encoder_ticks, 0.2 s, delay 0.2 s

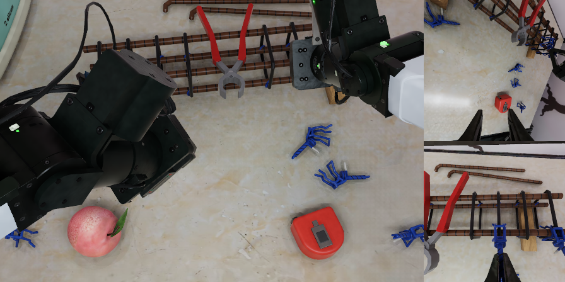R joints 22 101 74 -24 9 12, 444 -153 138, 64 8 -76, 12 -99 -1, 7. L joints -46 82 69 -43 -2 -75, 264 43 189, 43 -38 -82, 38 -75 54, 31. Camera 4 -2 710, 47 0 -88, -1 -100 -1
2301,3196,2889,1777,2155,2188,7,1525,2981,2838,1560,2026,1196,31

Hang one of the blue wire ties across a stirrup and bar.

2303,3216,2845,1836,2157,2181,0,1439,2845,2598,1919,1894,1270,30
